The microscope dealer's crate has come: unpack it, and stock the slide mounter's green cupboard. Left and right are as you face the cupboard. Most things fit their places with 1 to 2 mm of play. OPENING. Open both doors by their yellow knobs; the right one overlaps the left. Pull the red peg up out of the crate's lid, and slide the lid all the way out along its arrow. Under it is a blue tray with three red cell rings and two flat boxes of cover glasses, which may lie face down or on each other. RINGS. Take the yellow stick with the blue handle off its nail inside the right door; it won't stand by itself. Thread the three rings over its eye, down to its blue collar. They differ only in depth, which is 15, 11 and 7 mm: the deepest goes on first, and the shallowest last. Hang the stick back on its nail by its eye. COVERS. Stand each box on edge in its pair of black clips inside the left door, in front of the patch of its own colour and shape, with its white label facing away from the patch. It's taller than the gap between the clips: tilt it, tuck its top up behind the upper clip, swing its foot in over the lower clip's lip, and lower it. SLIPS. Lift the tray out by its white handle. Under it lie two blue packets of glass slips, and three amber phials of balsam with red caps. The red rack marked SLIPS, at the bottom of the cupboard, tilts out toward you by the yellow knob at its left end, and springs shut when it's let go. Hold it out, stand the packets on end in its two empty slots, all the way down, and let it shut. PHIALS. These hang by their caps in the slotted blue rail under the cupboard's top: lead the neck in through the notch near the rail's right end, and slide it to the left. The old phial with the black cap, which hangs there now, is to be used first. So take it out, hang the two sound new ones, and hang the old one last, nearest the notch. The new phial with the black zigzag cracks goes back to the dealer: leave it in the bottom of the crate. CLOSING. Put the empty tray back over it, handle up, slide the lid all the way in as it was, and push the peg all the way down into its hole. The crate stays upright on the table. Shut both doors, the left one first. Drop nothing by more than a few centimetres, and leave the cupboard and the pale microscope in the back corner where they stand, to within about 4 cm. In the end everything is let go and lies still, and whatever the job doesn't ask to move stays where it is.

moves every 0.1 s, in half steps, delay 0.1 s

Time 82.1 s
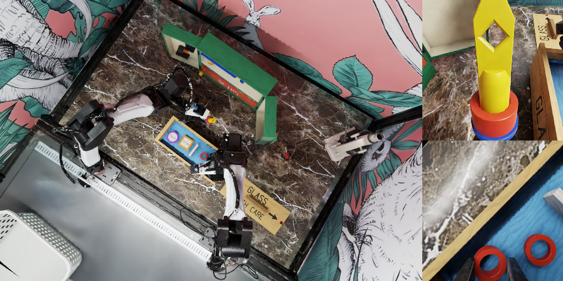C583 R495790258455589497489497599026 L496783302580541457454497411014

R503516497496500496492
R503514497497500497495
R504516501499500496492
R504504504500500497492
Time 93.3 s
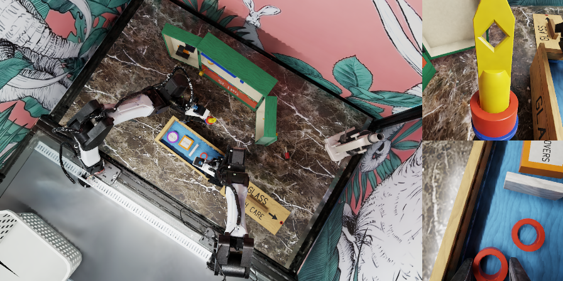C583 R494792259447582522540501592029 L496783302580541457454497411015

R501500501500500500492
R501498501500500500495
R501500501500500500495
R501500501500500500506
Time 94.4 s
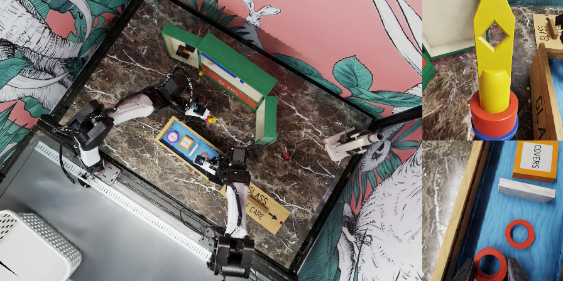C583 R495787261447582523541501591029 L496783302580541457454497411015

R524374538507524527500
R523382542506528534500
R518386550507530538500
R515388558507530538500
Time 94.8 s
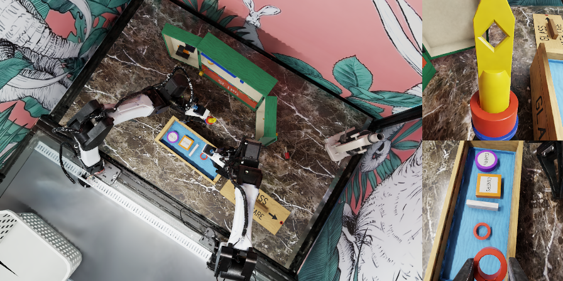C583 R501769270444575535552499585029 L496783302580541457454497411015

R506406568504524535500
R498426572501516530500
R493444566501512524500
R489456565500508520500
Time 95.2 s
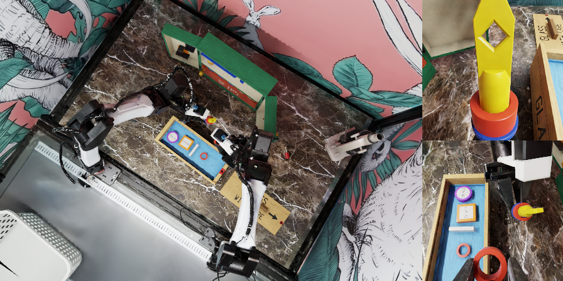C583 R505757281440567545563504578029 L496783302580541457454497411015

R487462564501504513500
R487464564503502511500
R483470551503500508500
R482476530501500507500
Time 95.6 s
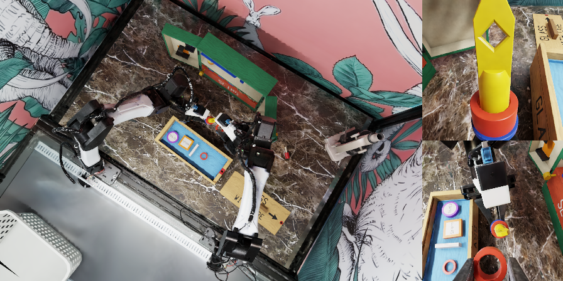C583 R506754292439564547565507575029 L496783302580541457454497411015

R480484520501498507500
R480492517501498507500
R479498518503498506500
R479498518503498506500
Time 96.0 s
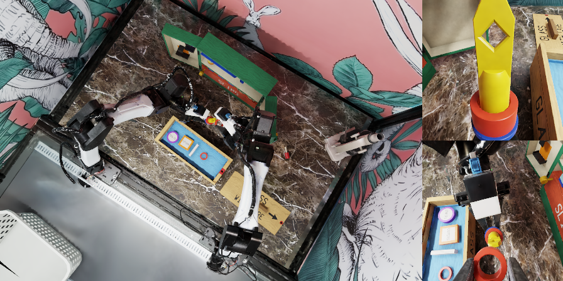C583 R506754295439564547566509575029 L496783302580541457454497411015

R482492518506498503500
R482494516506498503500
R483498514506498503500
R484498513507498501500
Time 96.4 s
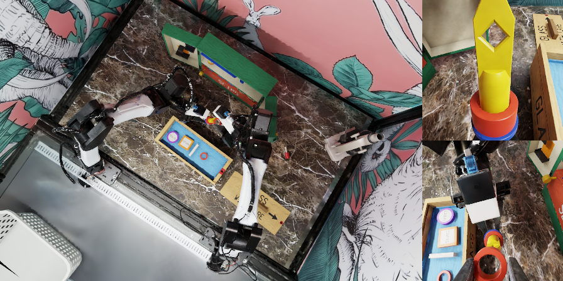C583 R504756297438564546566510575029 L496783302580541457454497411015

R486498508506498503500
R486498506
R487500504
R487498504
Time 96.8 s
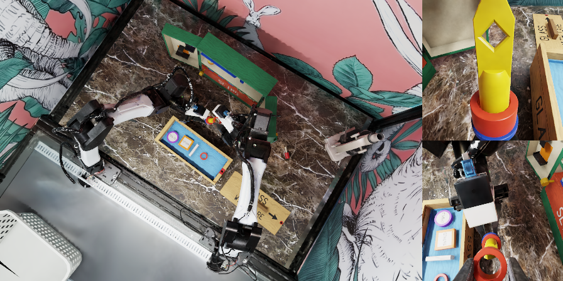C583 R504756298438563547566508575029 L496783302580541457454497411015

R487498501
R487498501
R492498500
R494496500
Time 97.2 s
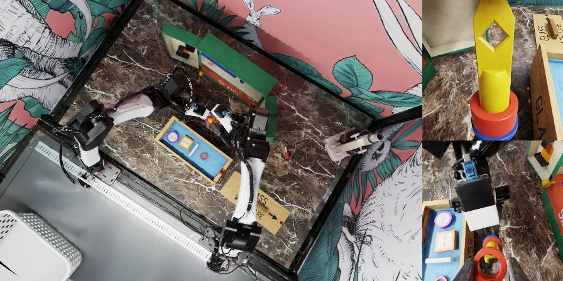C583 R503756298438563547565509575029 L496783302580541457454497411015

R497496500
hold
hold
hold
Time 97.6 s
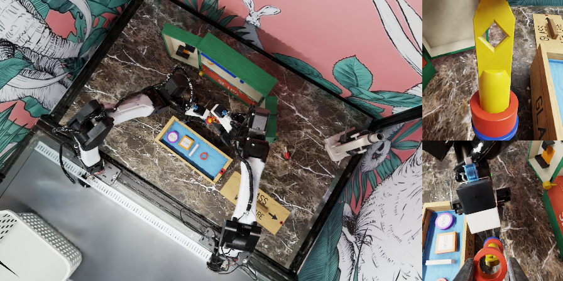C583 R502756298437562547565509576029 L496783302580541457454497411015

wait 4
R501498501
R501500501
R503502503
R503504506
R501508504
R500512506
R499516507
R497520506
R496524507
R496528507
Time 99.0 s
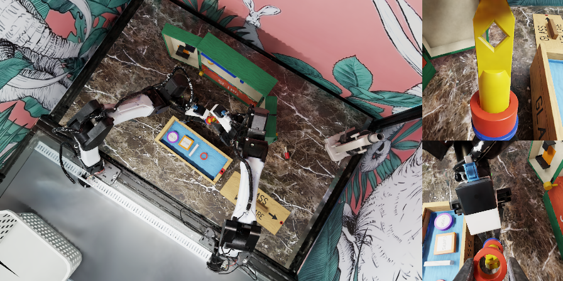C583 R502757299437561547565508576029 L496783302580541457454497411015

R496530510
R494534508
R494530506
R493532504
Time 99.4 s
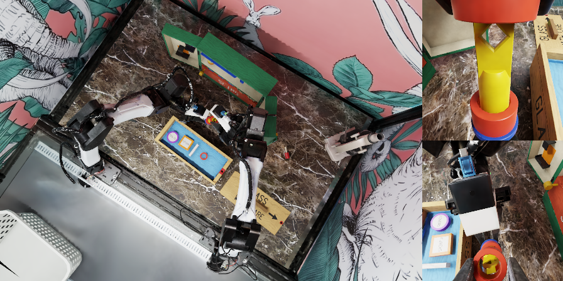C583 R502759299437561548565507576029 L496783302580542457454497411015

R492534506
R490536504 L503496500
R489540506 L503496500
R490536504 L503498500
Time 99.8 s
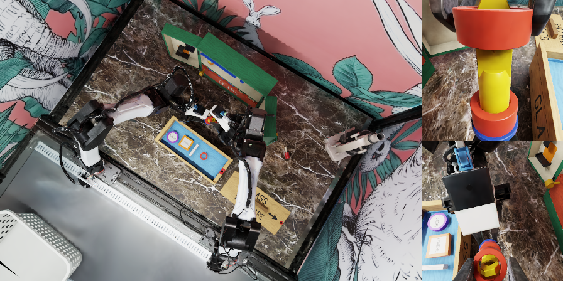C583 R501762300437560548565507576029 L496783302580542457454496411015

R493528504
R496520504
R497518503
R497516503
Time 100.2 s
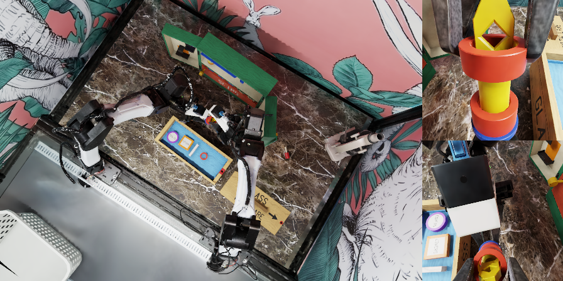C583 R500764300436560548565508576029 L496783302580541457454497411015

R497518503
R497518503
R499514501
R500510500
hold
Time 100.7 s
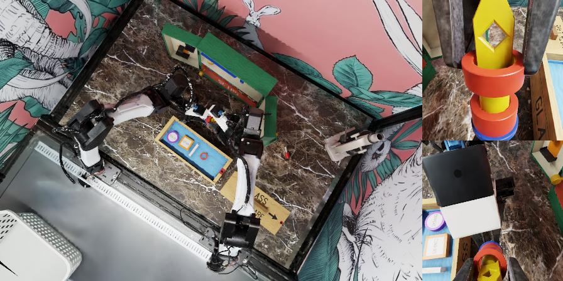C583 R500765300436561547565509576029 L496783302580541457454497411015

hold
hold
hold
hold
R503498500500500500515
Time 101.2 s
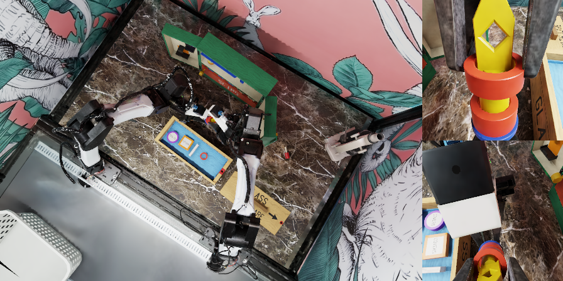C583 R500766300437562547565509576029 L496783302580541457454497411015

R501498501500500500515
R501498501500500500509
hold
hold
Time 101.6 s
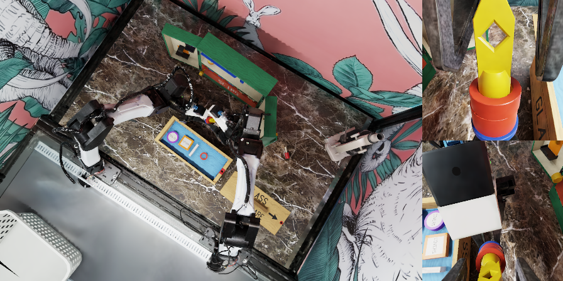C583 R499766300437562547565509576043 L496783302580541457454498411015

hold
R510490496
R518482493501502499500
R524472490
R525462489
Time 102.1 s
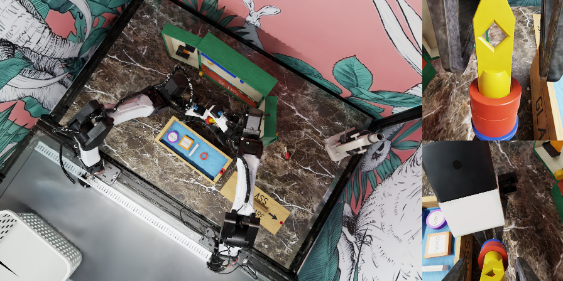C583 R500766299437563546565511575043 L496783302580541457454498411015

R527454490507500499500
R524448487507498499500
R521444484508498500500
R518442482508498500500
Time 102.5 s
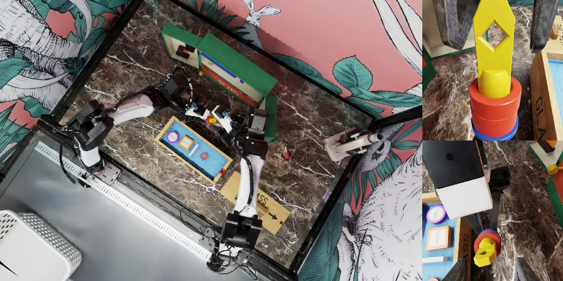C583 R504764299438564546566511574043 L496783302580541457454498411015

R509456455504498496500
R499462431501496490500
R483488421499498484500
R475518424497500480500
